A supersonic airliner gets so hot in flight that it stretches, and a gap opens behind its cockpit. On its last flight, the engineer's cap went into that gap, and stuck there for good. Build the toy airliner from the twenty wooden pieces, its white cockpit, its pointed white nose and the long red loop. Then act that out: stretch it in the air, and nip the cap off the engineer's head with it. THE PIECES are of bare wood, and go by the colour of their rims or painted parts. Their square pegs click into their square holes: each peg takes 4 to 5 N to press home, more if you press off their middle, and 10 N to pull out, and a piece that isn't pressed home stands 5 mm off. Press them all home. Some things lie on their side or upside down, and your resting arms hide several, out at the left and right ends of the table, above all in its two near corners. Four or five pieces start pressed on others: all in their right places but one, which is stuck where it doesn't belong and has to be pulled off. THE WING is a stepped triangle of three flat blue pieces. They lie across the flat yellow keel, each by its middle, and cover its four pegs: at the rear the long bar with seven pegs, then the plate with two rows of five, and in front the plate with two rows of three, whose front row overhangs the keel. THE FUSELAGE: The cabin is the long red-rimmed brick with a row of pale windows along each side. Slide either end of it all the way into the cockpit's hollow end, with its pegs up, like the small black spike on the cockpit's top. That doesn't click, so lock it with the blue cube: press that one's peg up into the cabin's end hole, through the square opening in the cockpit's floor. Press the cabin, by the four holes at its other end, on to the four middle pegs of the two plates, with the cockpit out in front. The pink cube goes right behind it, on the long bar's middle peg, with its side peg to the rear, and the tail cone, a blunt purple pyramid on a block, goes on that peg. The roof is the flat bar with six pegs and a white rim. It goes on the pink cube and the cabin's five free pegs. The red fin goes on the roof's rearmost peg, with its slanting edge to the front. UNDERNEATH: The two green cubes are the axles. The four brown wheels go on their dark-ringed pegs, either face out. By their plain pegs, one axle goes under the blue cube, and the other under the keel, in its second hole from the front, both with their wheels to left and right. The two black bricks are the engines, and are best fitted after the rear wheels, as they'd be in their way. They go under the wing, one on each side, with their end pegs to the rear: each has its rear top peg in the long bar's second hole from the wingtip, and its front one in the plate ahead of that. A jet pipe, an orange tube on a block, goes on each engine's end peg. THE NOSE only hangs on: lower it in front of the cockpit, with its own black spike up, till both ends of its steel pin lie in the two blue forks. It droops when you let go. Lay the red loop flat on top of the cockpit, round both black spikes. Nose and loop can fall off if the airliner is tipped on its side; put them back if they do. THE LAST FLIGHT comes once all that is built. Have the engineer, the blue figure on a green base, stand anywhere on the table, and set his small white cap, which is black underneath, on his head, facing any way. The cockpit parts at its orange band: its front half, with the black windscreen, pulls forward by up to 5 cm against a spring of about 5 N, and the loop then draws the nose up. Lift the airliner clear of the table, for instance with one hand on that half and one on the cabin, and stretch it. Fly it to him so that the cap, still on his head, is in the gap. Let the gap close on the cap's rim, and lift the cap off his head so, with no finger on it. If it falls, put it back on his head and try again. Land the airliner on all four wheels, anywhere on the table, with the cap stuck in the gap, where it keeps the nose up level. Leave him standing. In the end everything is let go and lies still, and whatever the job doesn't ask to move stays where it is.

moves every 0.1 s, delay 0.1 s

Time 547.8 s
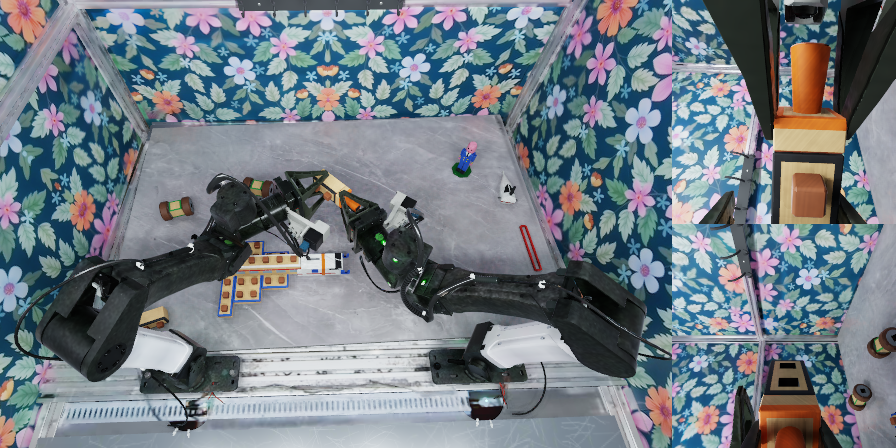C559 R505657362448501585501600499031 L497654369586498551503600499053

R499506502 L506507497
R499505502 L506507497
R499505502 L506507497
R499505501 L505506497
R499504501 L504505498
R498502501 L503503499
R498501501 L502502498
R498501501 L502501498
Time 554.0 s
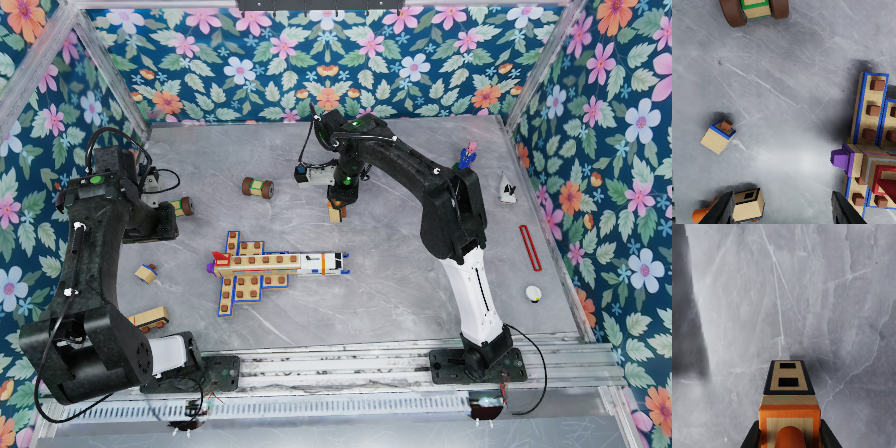C559 R502699384481598501506500600031 L409679352496596526599501512053

R488506495498493506490 L502510474486496498500
R487506496499494506490 L502509476488498498500
R488509497498496506490 L502508477489498498500
R488510497498496506490 L502509477489498498500
R488510497498497506490 L503508478489499498500
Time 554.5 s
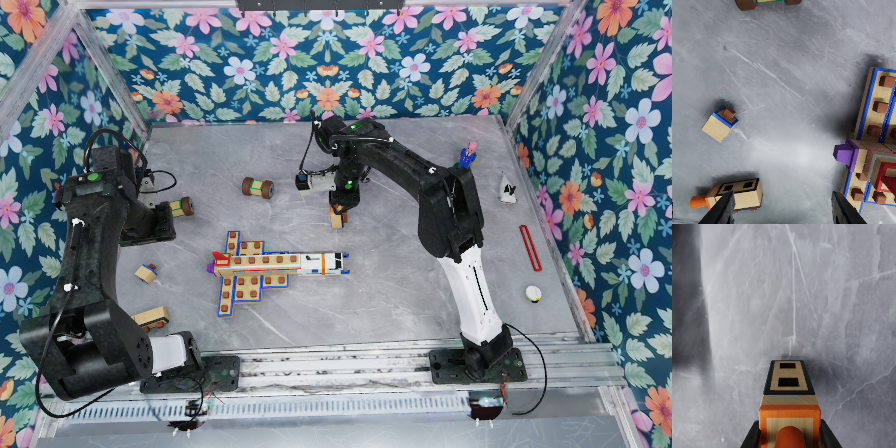C559 R502702383482598497499503600031 L408679350496597523599500517053

R488507497499498506490 L503508478489499498500
R487502497501498506490 L503508478489499498500
R487501497501499506490 L503508478489499498500
R487500497501499506490 L503508479490499498500
R487501498501499506490 L503508479490499498500
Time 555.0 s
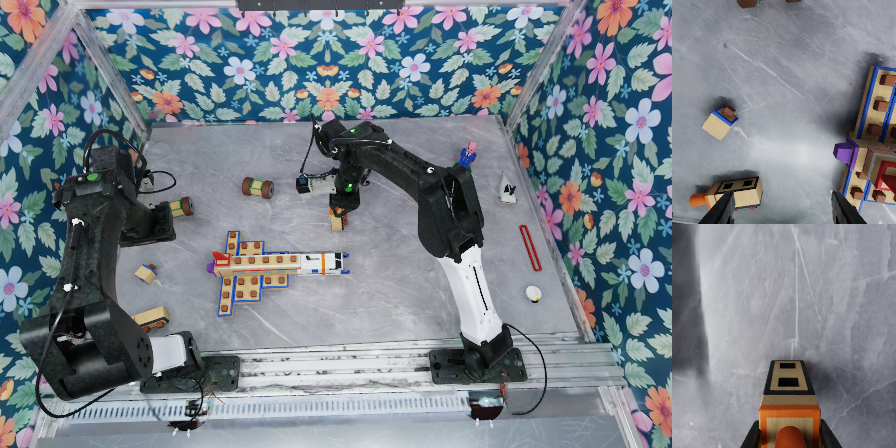C559 R503704383482598497498503600031 L408679350496597522599500517053

R488501499501499506490 L503508479490499499500
R488501499500499506490 L503508479490499499500
R488501499500499506490 L503508479490500499500
R487501498500499505490 L503508479490500498500
R487501498500499505490 L503508479490500498500
R487501498500499506490 L503508479490500499500
R488501499500499505490 L504508479490500499500
R488501499500499505490 L504508479490500499500
R487501499500499505490 L504508479490500498500
R488501499500499506490 L504508480490500498500
R488501499500499506490 L504508480490500499500
R488501499500499505490 L504508479490500499500
R487501498500499505490 L504508479490500499500
R487501498500499506490 L504509479490500498500
R488501499500499506490 L504508479490500498500
R488501499500499505490 L504508479490500498500
R487501498500499505490 L504508479490500499500
R487501498500499505490 L504508479490500499500
R488501499500499506490 L504508479490500499500
R488501499500499505490 L504508479490500499500
R488501499500499505490 L504508480490500498500
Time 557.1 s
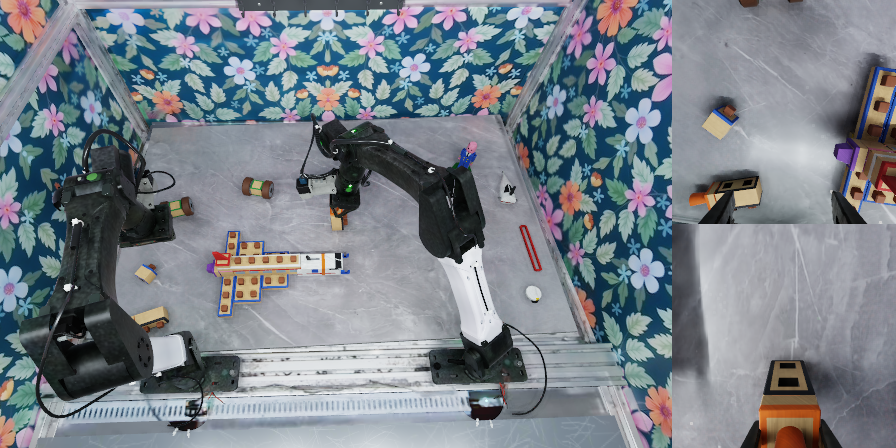C559 R503704383481598497498502600031 L408679349496597522598500518053

R487501499500499505490 L504508481490500498500
R488501499500499505490 L503507484492500499500
R488501499500499506490 L503507486493501499500
R488501499500499506490 L502506488493501499500
R487501499500499505490 L503506488494501499500
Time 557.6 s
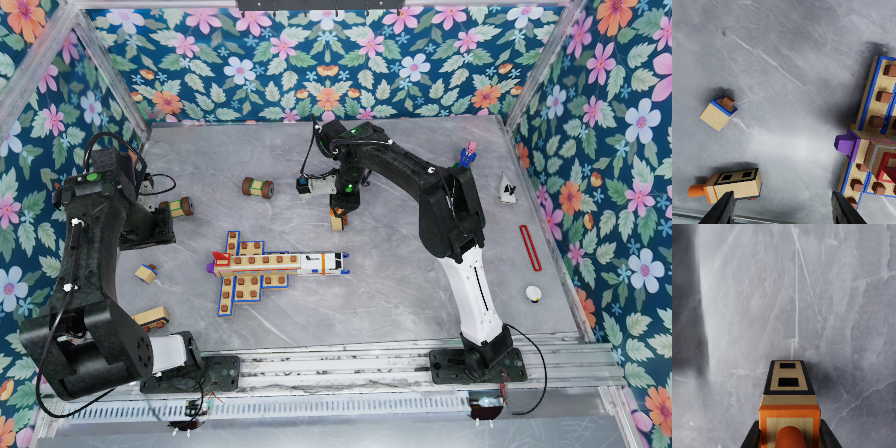C559 R503704383481598497498502600031 L409680347496598519598500518053

R487501498500499505490 L503506488494501499500
R488501498500499505490 L502506488494501499500
R489500499500500506490 L502506488494501499500
R489501499500500505490 L502506488494501499500
R488501498500499505490 L502506488494500499500
R488501498500499505490 L503506488494500499500
R488501499500499505490 L502506490494500499500
R489501499500499505490 L502506491495501499500
R488501498500499505490 L502506491495501499500
R488501498500499505490 L502506492495501499500
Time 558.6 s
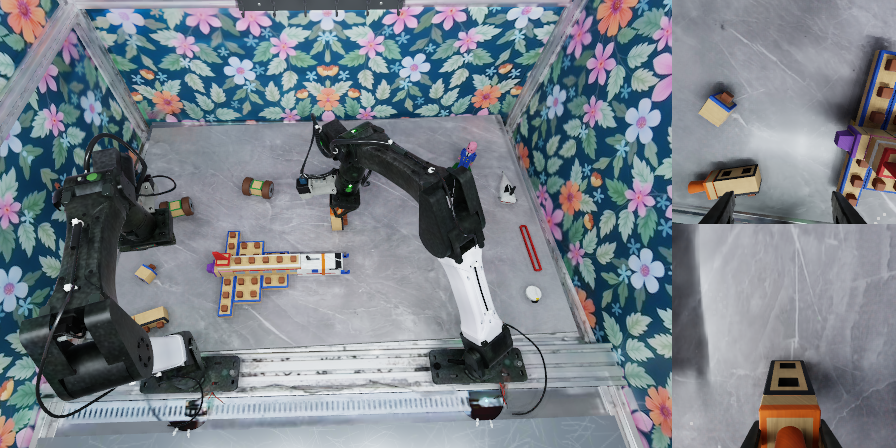C559 R503704383481598497498502600031 L409680346497598517598500518053

R488501498500499505490 L502505492495500499500
R488501499500499505490 L502505492496500499500
R488501499500499505490 L502505492496501499500
R489501499500500505490 L502505492496501499500
R489501499500500505490 L502505492496501499500
R489501499500500505490 L501505492496500499500
R489501499500499505490 L501505492496500500500
R489501499500499505490 L501505493496500500500
R489501499500499505490 L501505493496500500500
R489501499500500505490 L501505493496501499500
R489501499500500505490 L502505494496501499500
R489501499500500505490 L502505494496501499500
R489501499500499505490 L501505494497501499500
R489501499500499505490 L501505494497500499500
R489501499500500505490 L501505494497501500500
R489501499500500505490 L501505494497500500500
R489501499500500505490 L501505494497500500500
R489501499500499505490 L501504495497500499500
R489501499500499505490 L501504495497501499500
R489501499500500505490 L501504494497500499500
R489501499500500505490 L499504492497498500500
R489501499500500505490 L498504491497497500500
R490501499500499505490 L499505491497498500500
R489501499500499505490 L499504492497498499500
R489501499500500505490 L500503493497498499500
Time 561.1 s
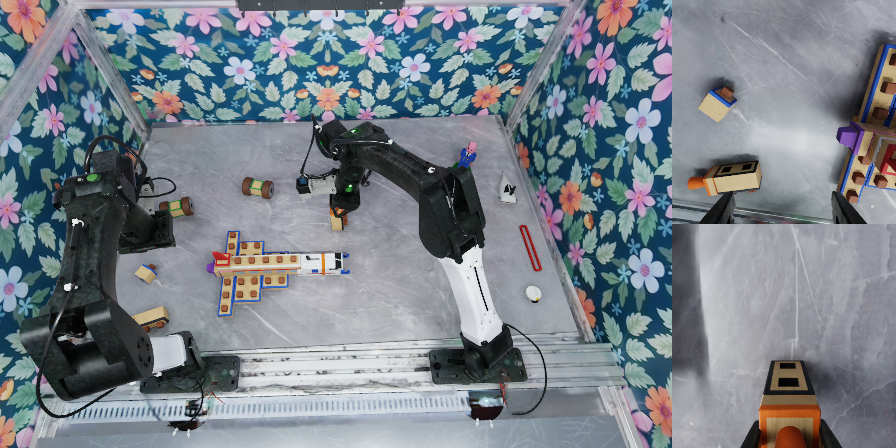C559 R503704383481598497498502600031 L409681345497599516598500519053

R489501499500500505490 L500503493
R489501499500500505490 L500503494
R489501499500499505490 L500502494
R490501499500500505490 L500502494
R489501499500500505490 L500502494
R489501499500500505490 L501502494
R489501499500499505490 L500502494
R489501499500499505490 L500502495
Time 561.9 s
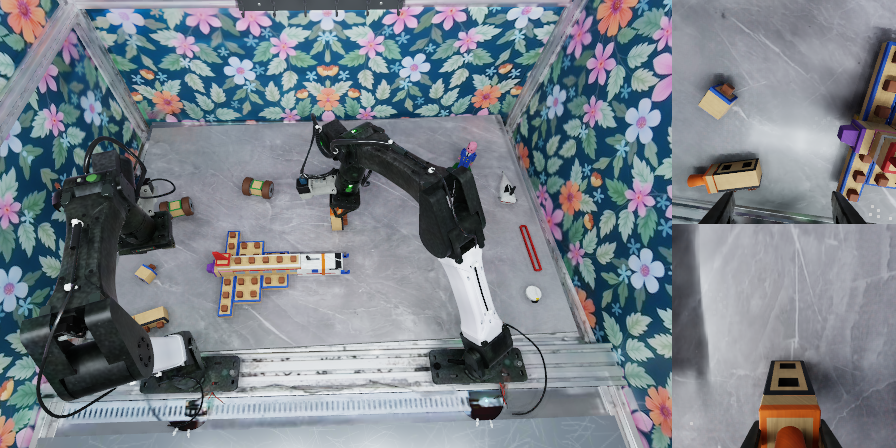C559 R503704383481598497498502600031 L408681345497599515598500519053

R489501499500500505490 L500502496
R489501499500500505490 L501502496
R489501499500500505490 L501502496
R489501499500499505490 L501502496
R489501499500499505490 L501502496
R489501499500500505490 L501502496
R489501499500500505490 L501502497
R489501499500500505490 L500502497
R489501499500499505490 L500501498
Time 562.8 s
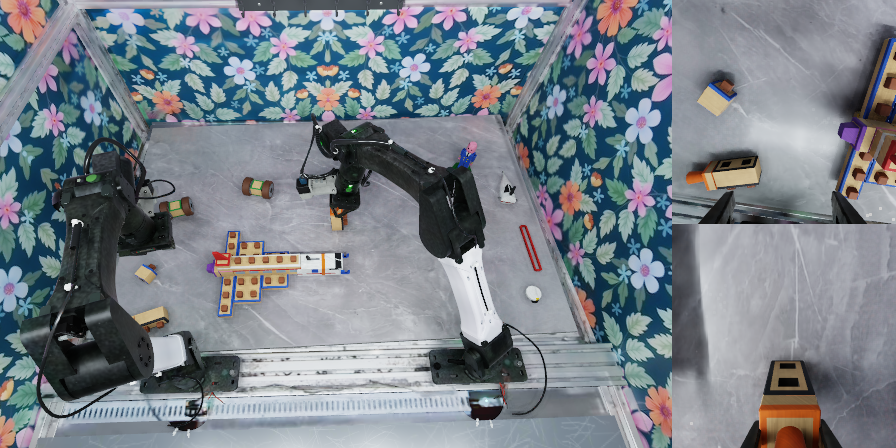C559 R503704383481598497498502600031 L409681344497599514598500520053

R489501499500499505490
R489501499500500505490
R493501500500500504514
R496500500500500502507
R499500500500500500505
R499498499
R498498499
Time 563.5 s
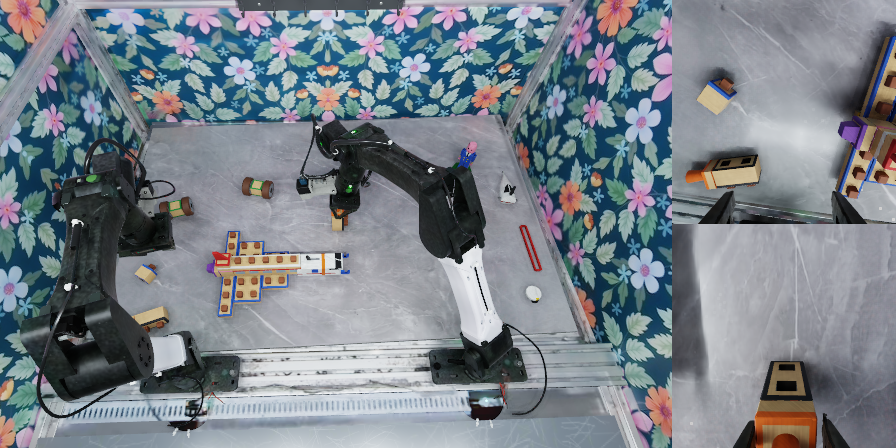C559 R503705383481598498498502600037 L409681344497599513598500520053

R497498499
R496498498
R496498498
R496498498
R496498499
R496498498
R496498498
R496498499
R497498499
R497498498
R496498498
R496498498
R496498498
R496498498
R496498498
R496498498
R497498499
R497498499
R497498499
R497498499
R497498499
R497498499
R496498499
R497498499
R497498500500500501519 L499501498500497499512
R498498500500500501519 L498502496501494498512
R498498500500500501511 L495504495501489497506
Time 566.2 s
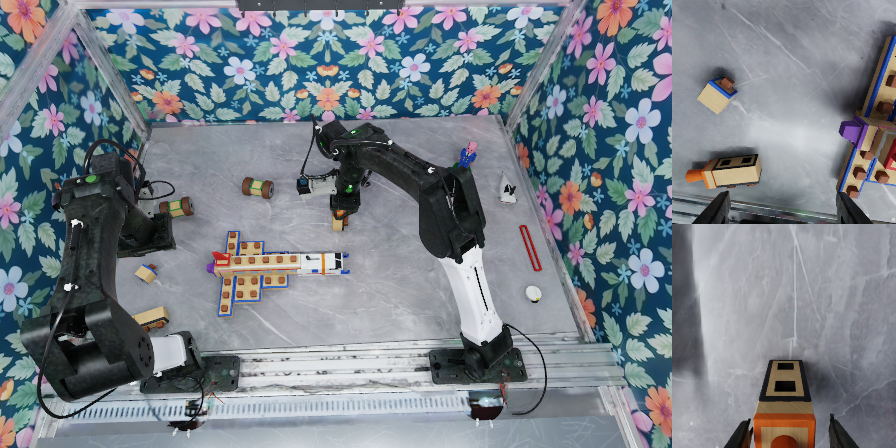C559 R503705383482598498499502600050 L408682343497599513598500522061

R498498500 L493506496501485496500
R499485502502500502500 L491509495500480495500
R500473505504500504500 L490511494499477494500
R502463505504499504500 L490511492499475493500
R503456503503499503500 L491511492499474493500
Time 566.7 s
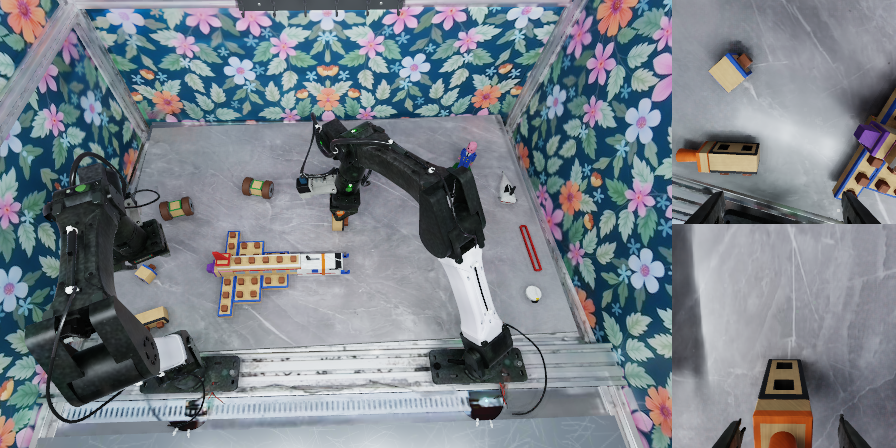C559 R503703383481598499498501600056 L404685339498599510590497543064

R505459499501499502500 L492512492499474493500
R507467495498500500500 L493512492499474493500
R509474491497499499500 L493512492499474492500
R508476491497499499500 L493511492499474493500
R506484493 L494514491497474492500
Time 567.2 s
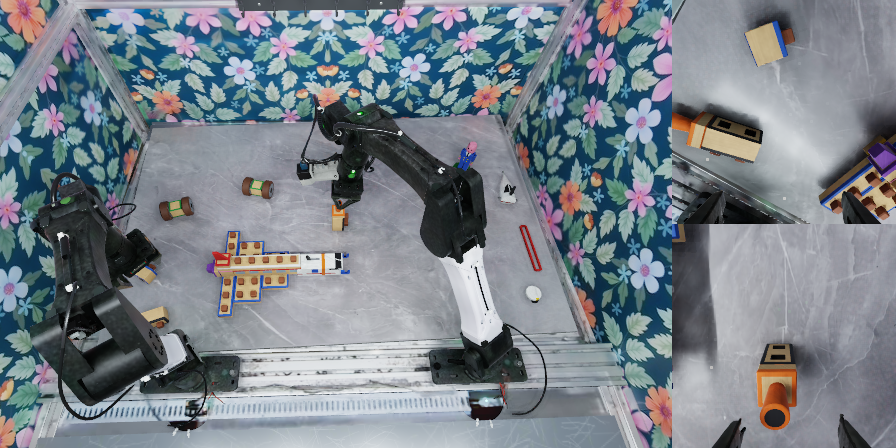C559 R504692384481598500499500600056 L400689333503600507571493570064

R504490495 L495516491496474491500
R503496496 L493517491496473491500
R502497497 L492516491496473491500
R501497499 L491514492497473492500
R501497500 L491514492497474493500
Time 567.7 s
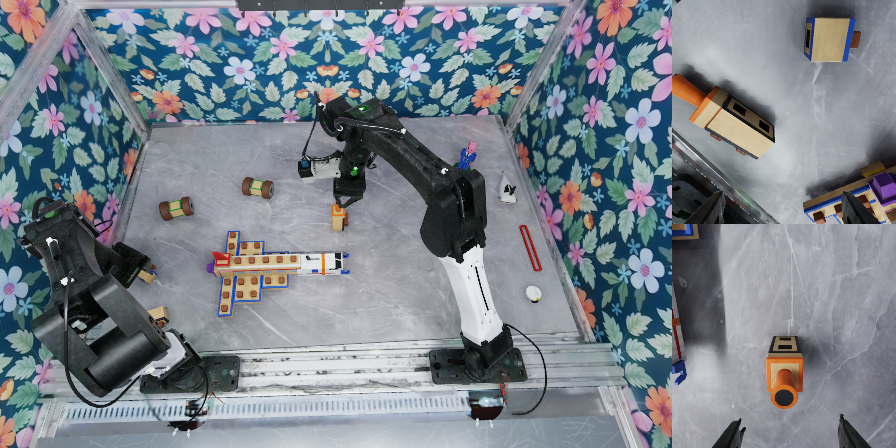C559 R505689383482598498499501600056 L396694327509599505542492590064

R500497500 L491514492497474493500
R500497500 L491514491497474492500
R500497500 L491514491497474492500
R500496500 L492514490498474492500
R500497500 L493514490498474492500
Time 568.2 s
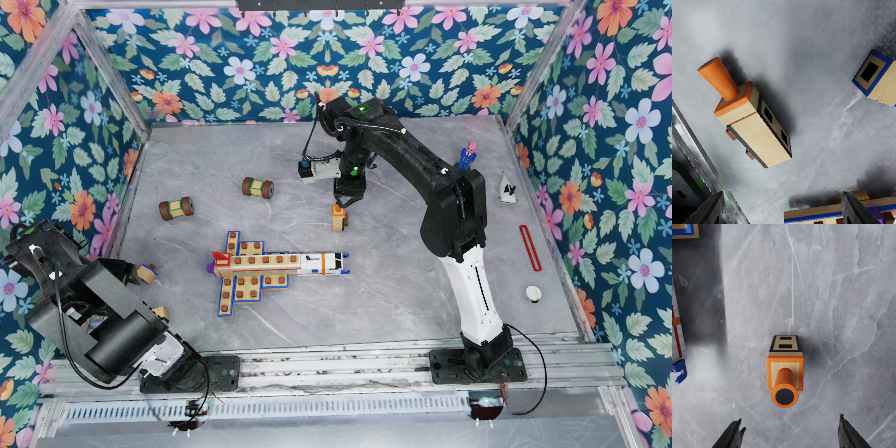C559 R505689383482598498499502600056 L392699322515599505509494599064

R500497500 L494514490498474492500
R500497500 L495514491497475491500
R500497500 L496514491498477492500
R500496500 L498511495498483493500
R500497500 L501510496498488495500
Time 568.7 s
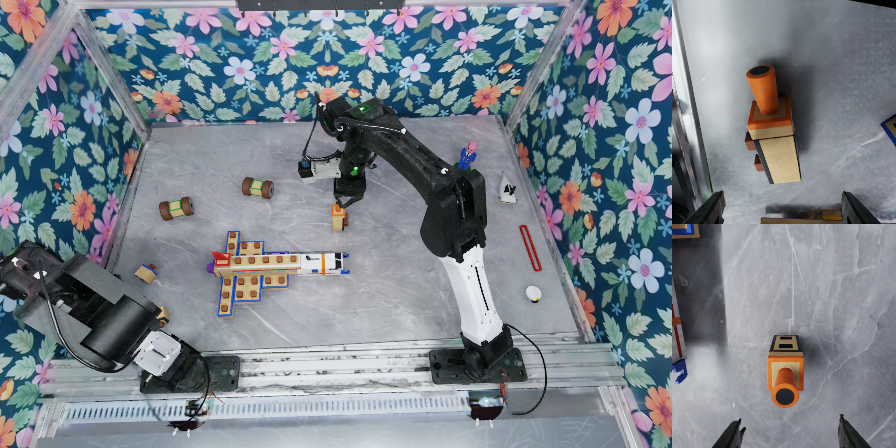C559 R505689383482598498499502600056 L389703317521598508478497597064

R500497500 L502510498499491496500
R499497500 L502509497499493496500
R499497500 L502510499499494497500
R499497500 L503510501499496497500
R499497500 L504511501499497497500
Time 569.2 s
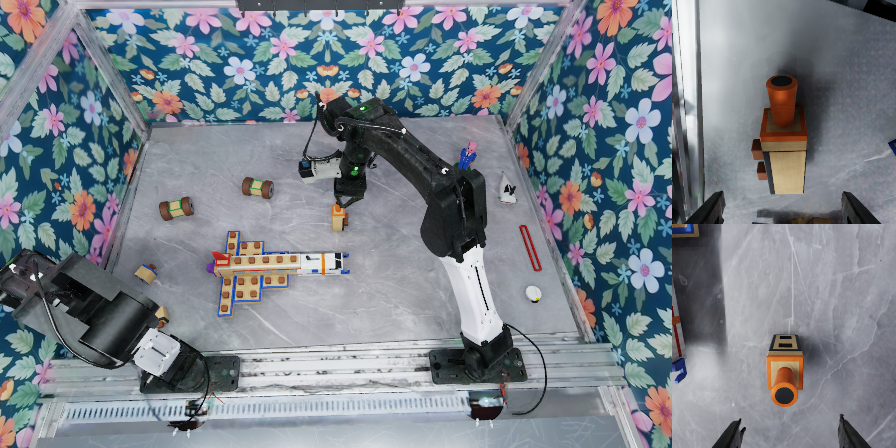C559 R505689383482598498498502600056 L389706315521597509469499595064

R499497500 L504510502499498497500
R499497500 L503508502500499497500
R499497499 L503507503
L503505502
L504505502500499497500
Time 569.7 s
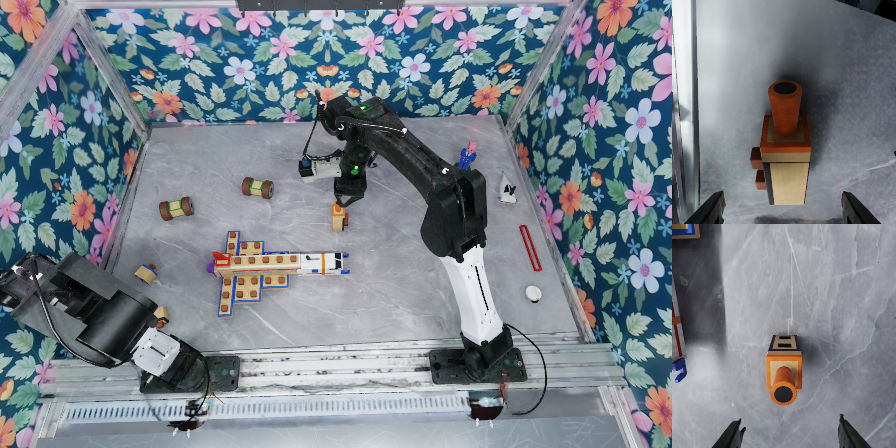C559 R505689383481598498498501600056 L389708315521597509467499594064

L504504502499499497500
L504504502499499497500
L504503502499499497500
L504503501499499497500
L504503501499500497500
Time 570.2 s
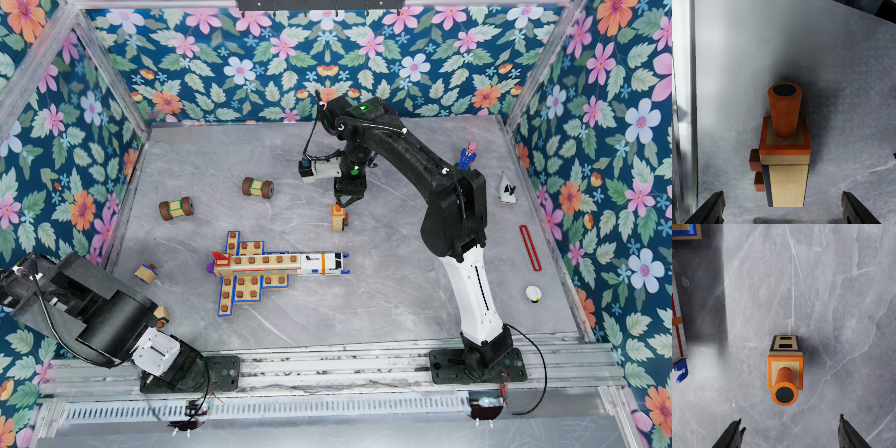C559 R505689383481598498498502600056 L389708315521597509466499594064

L504503501500500497500
L504503501500500497500
L504503501500500497500
L504503502500500497500
L503503502
L503502501
L503502501
L503502501
L503502501
L503502501
L503502501
L503502501
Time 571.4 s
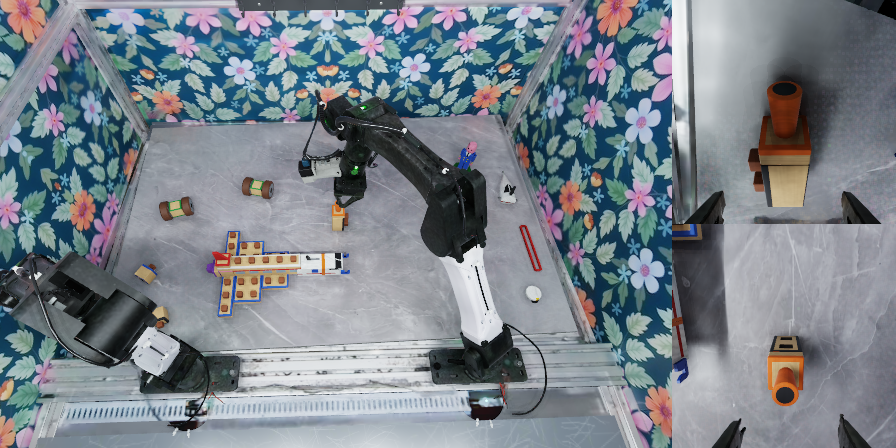C559 R505689383481598498498502600056 L389709315522597509466499594064

L502501501
hold
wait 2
L504508499500500498500
L507514498501500496500
L508515498501500496500
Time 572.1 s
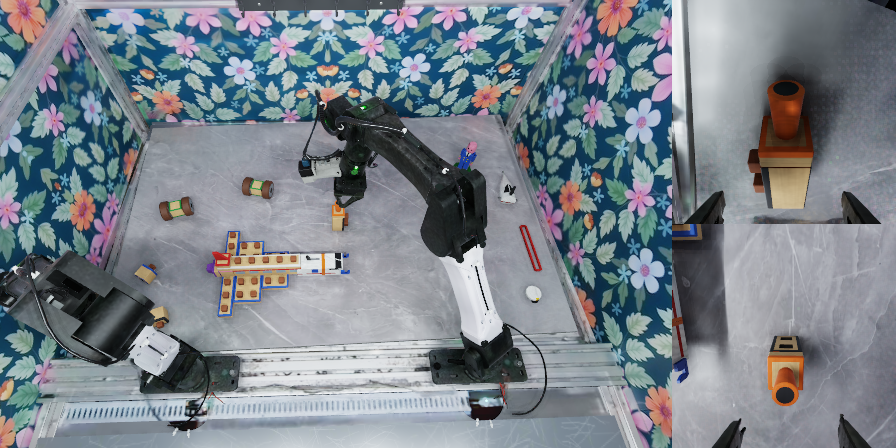C559 R505689383481598498498502600056 L390710315524597509466500594064

L505514502
L502511504
L501510505
L499509503
L497507502500500503500
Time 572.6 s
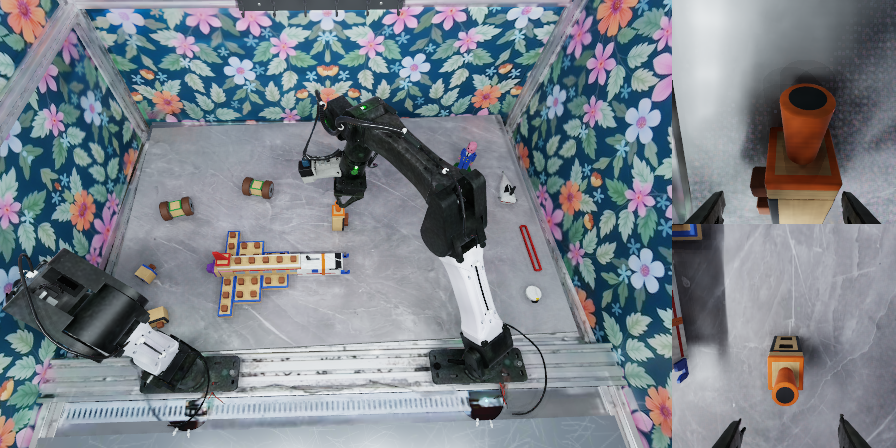C559 R505689383481598498498502600056 L393715315528596510466501594064

L497507501
L498507501
L498506501
L498505501
L499504500
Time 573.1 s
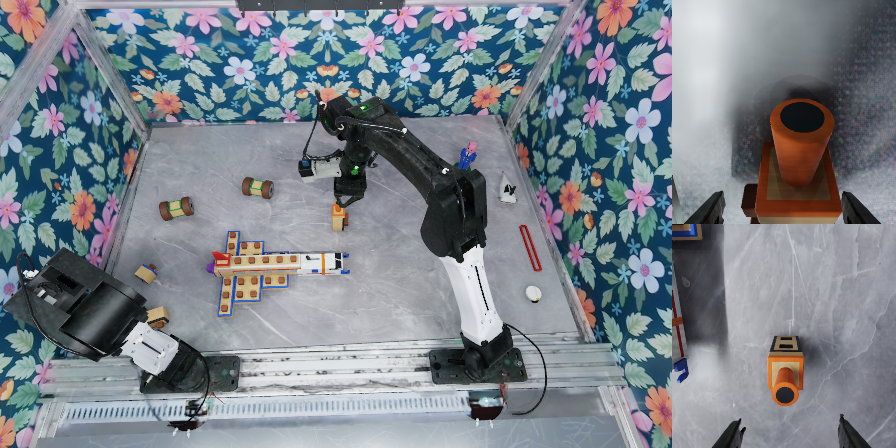C559 R505689383481598498498502600056 L393718316526596510466500594064

L499504500
L499503499
L499502499
hold
hold
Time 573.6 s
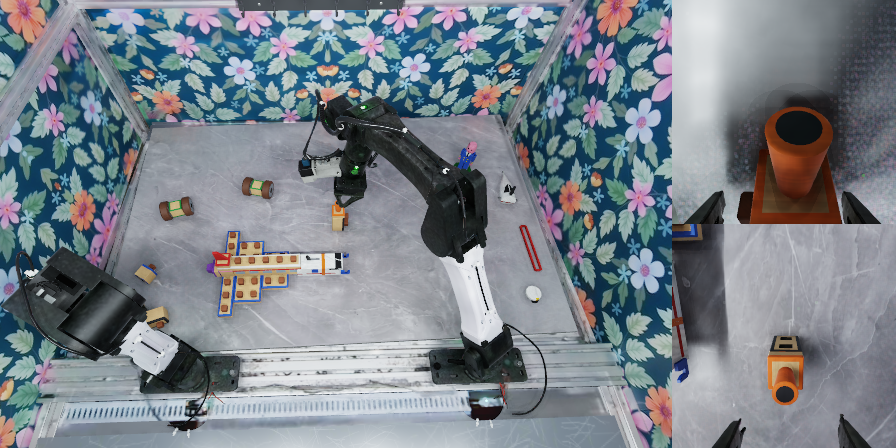C559 R505689383481598498498502600056 L393719316526596510466499594064

hold
hold
L500501499499500500460
L500500500500500500460
L500500500500500500460
L500500500500501500460
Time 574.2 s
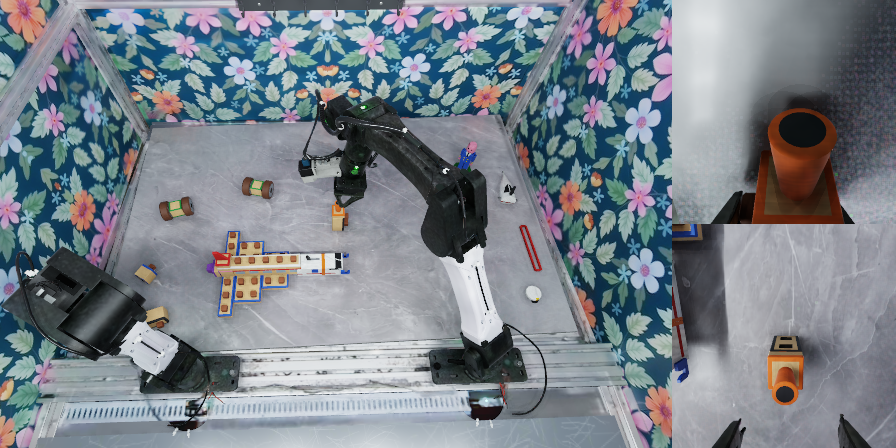C559 R505689383481598498498502600056 L393719316526596510465500594043

L500500500500501500460
L500500500500501500460
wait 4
L498494502501500501490
L496488503501500503490
L496478503
L495469503502500503490
L496462507504503503490
L500460511505506502490
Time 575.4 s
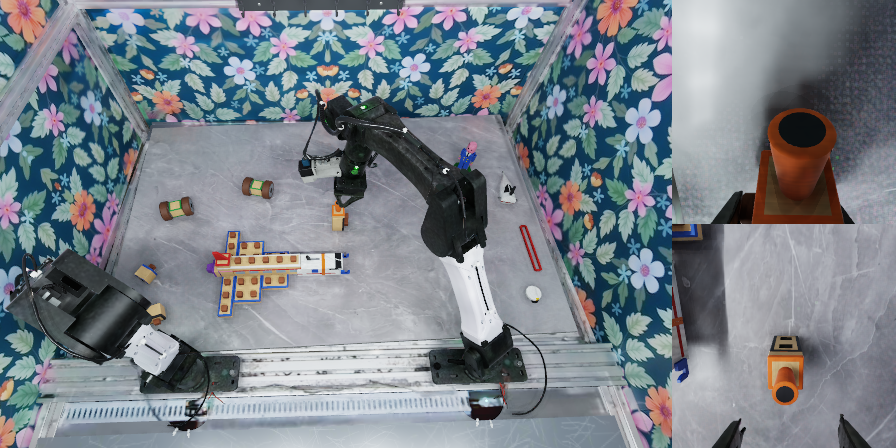C559 R505689383481598498498502600056 L392714317524597511466498594043

L500466519508511504490
L498472527511513506490
L498484533513516506490
L499492536513518504490
L498494541515519506490
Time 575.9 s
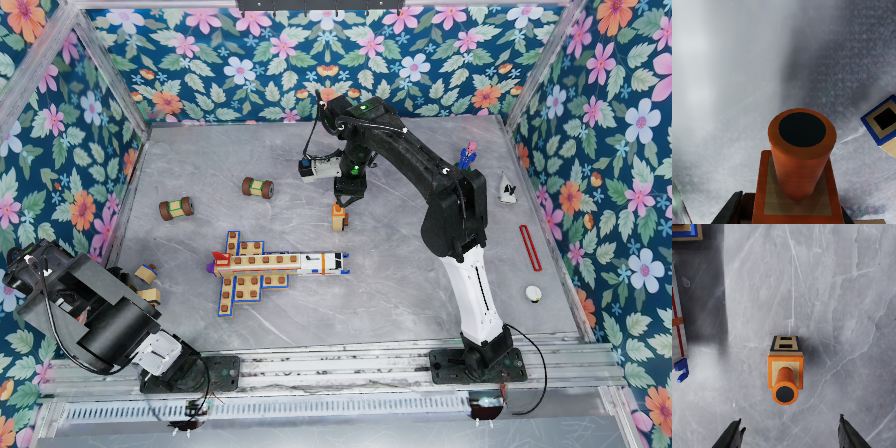C559 R505689383481598498498502600056 L392706324521597515482489598043

L496492545517519507490
L497488547519519509490
L497485549521519510490
L500484550521520509490
L502483550521520509490
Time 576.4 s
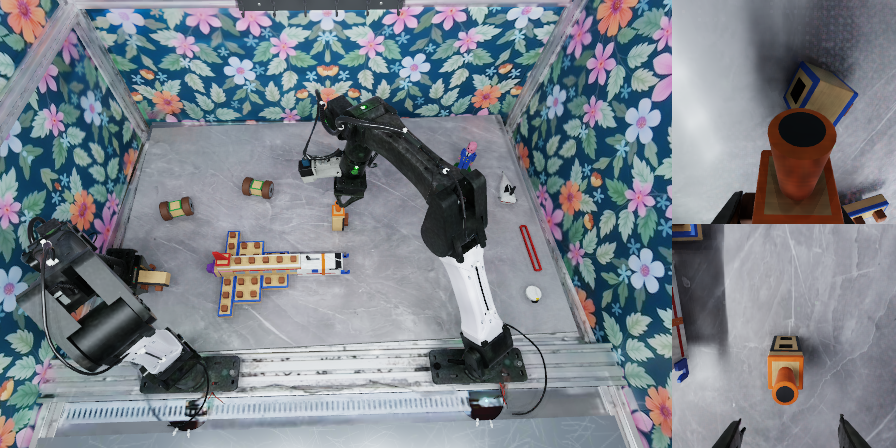C559 R505689383481598498498502600056 L394706338520595524508474596043

L504480551522520509490
L507480550522520508490
L509478549522520508490
L511477550523521508490
L514475549523521507490
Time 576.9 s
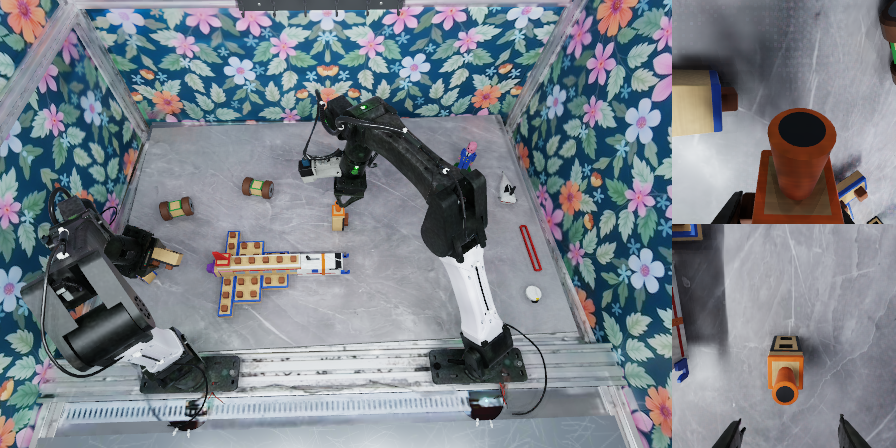C559 R505689383481598498498502600056 L399703352521591536535458584043

L516474549523521507490
L519472548524521507490
L521470547525521506490
L522469546525521506490
L523467546525521506490
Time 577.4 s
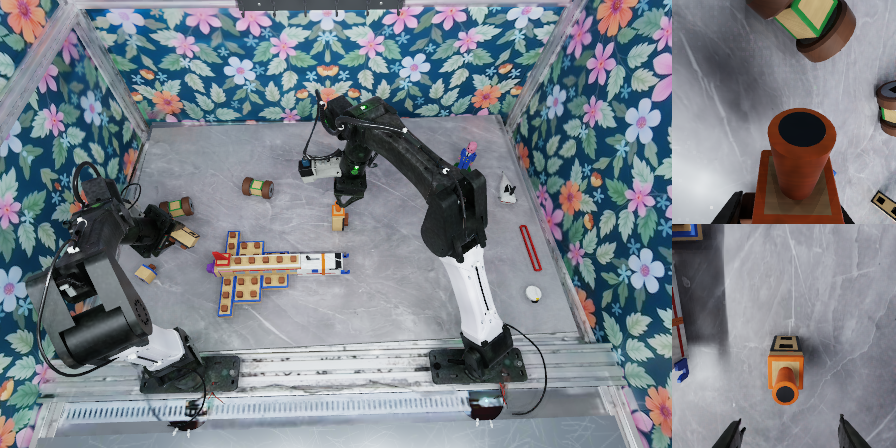C559 R505689383481598498498502600056 L409699365527584547557447563043

L521467548526522506490
L519467550526522505490
L513469554526522505490
L511470556526522505490
L509472558527523505490
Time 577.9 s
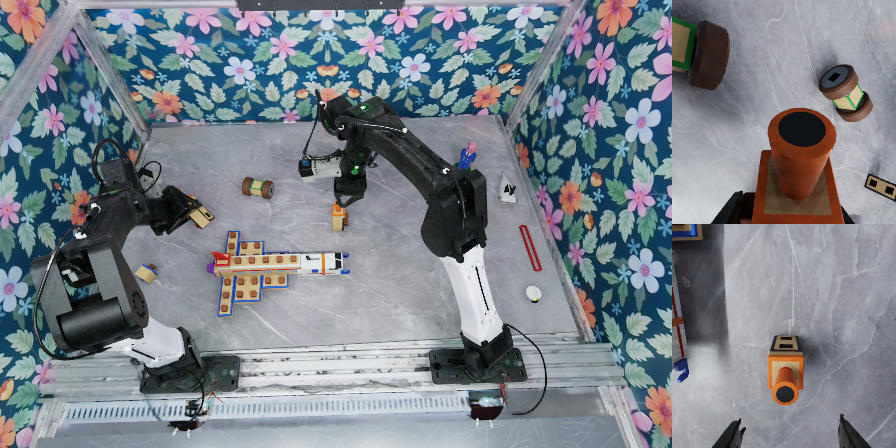C559 R505689383481598498498502600056 L417694379536576554572441535043

L510473557528523506490
L510474556529523506490
L512475554529523506490
L512475553530523506490
L513476552530523506490
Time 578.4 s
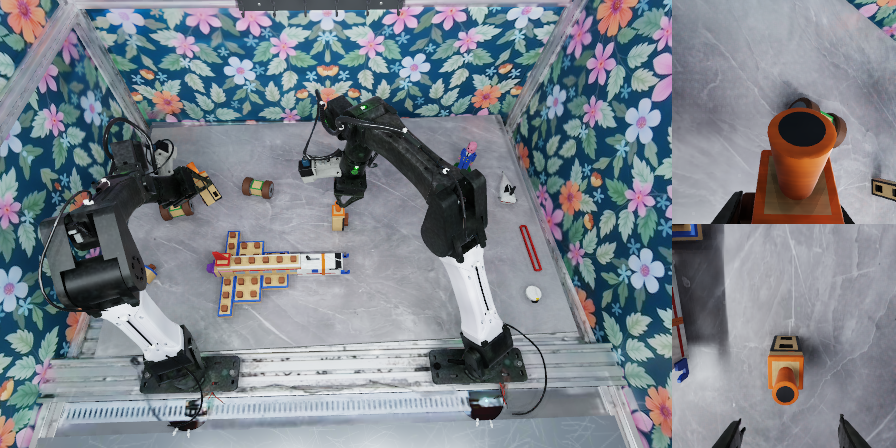C559 R505689383481598498498502600056 L420693396547567558580440504043

L514478550531523506490
L515479549531523505490
L516480546531523505490
L517481545531523505490
L517482542532522505490
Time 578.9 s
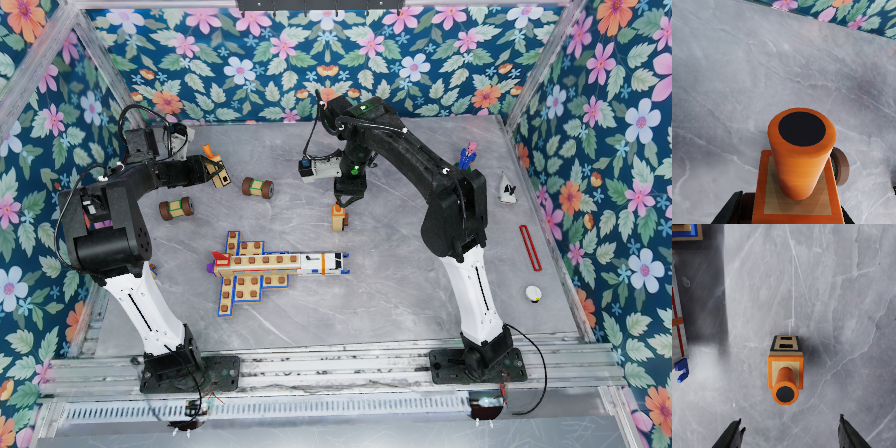C559 R505689383481598498498502600056 L425695411558556559580448471043

L518484540532522505490
L519486537532522505490
L519487535533522505490
L519488533533521505490
L520490530533521504490
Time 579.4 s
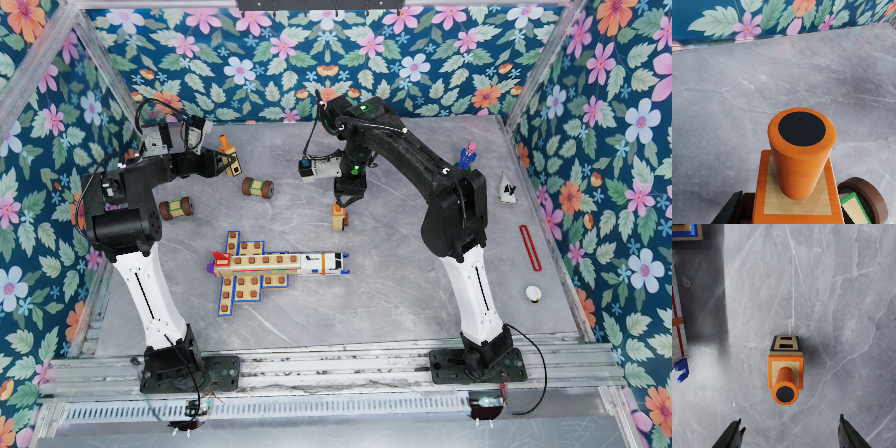C559 R505689383481598498498502600056 L431700424568545557573463442043

L520492528533521504490
L520494525533520503490
L517498520530518503490
L514499516527515502490
L510494512523512501490
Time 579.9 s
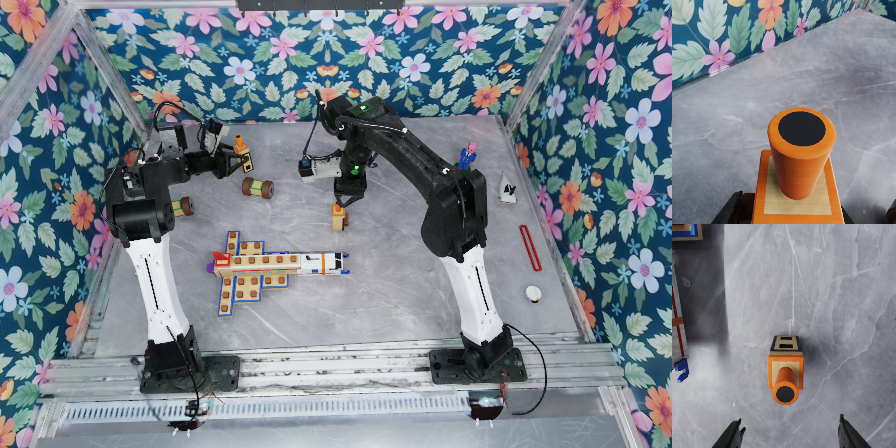C559 R505689383481598498498502600056 L438707432578535552560484422043

L506492510519509501490
L504490508516507500490
L503492508514506500490
L503495506512505500490
L502495506510505500490
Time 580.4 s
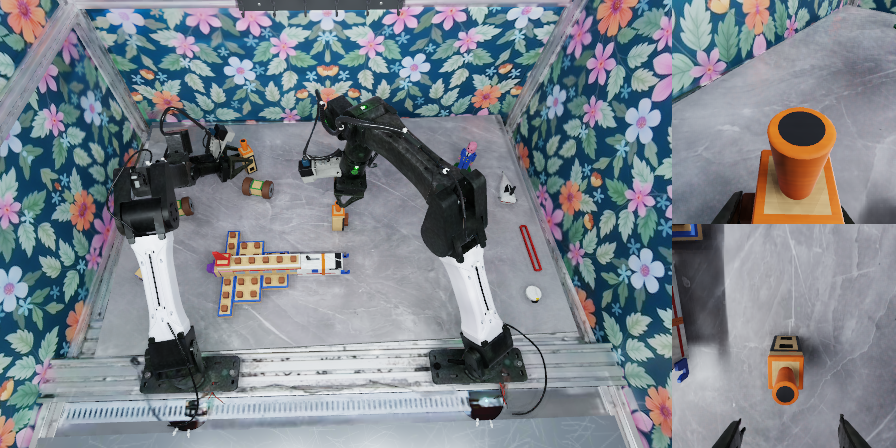C559 R505689383481598498498502600056 L439710434581530551555493417043

L500496504508503500490
L497498504506501499490
L496500503505500499490
L496501502504500499490
L497502502504501499490
